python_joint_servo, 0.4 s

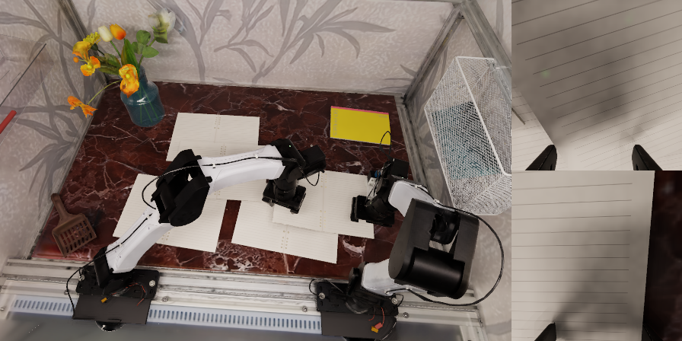R joints -15 81 36 -36 -5 -9, 228 -350 16, 18 4 -98, -9 -99 -6, 64. L joints -59 139 120 -69 3 -40, 234 -114 39, -2 -6 -100, -34 -94 7, 60. Camera -162 -43 860, 53 2 -85, 6 -100 2
right.servo_j([-0.267, 1.420, 0.621, -0.621, -0.087, -0.165])
right.gripper.move(0.064)
left.servo_j([-1.033, 2.422, 2.103, -1.203, 0.044, -0.692])
left.gripper.move(0.060)

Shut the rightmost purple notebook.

right.servo_j([-0.247, 1.445, 0.604, -0.611, -0.142, -0.163])
left.servo_j([-1.085, 2.220, 1.819, -0.869, -0.063, -0.738])
